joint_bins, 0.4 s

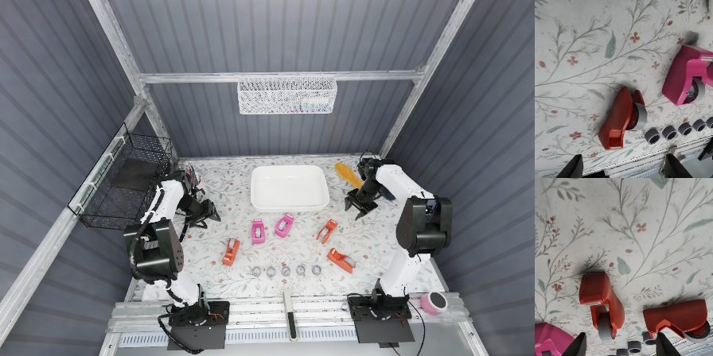R joints 0 107 87 -78 -11 57, 315 -274 115, -14 20 -97, -84 -53 1, 49. L joints 9 95 78 -77 25 0, 282 280 136, -5 -43 -90, 19 -89 41, 59. Camera -121 66 886, 63 0 -77, -2 -100 -1

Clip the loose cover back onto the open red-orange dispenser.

124 130 133 124 128 128 132 128 127 128 129 127 128 159
